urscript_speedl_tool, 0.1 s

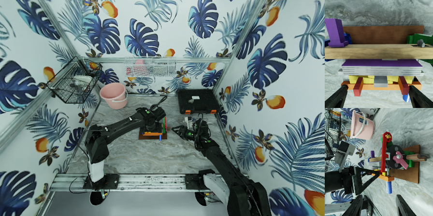R 88 644 328, -79 39 47, 47 88 6, 50. L -72 686 350, -2 98 20, 100 2 3, 92. Camera 808, 0 78 63, 100 0 0

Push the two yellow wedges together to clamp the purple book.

speedl(in_tool([0.000, 0.000, 0.000, 0.00, 0.00, 0.00]), a=5) # right
rq_move(117) # right
speedl(in_tool([0.000, -0.002, 0.030, 0.00, 0.00, 0.00]), a=5) # left
rq_move(3) # left
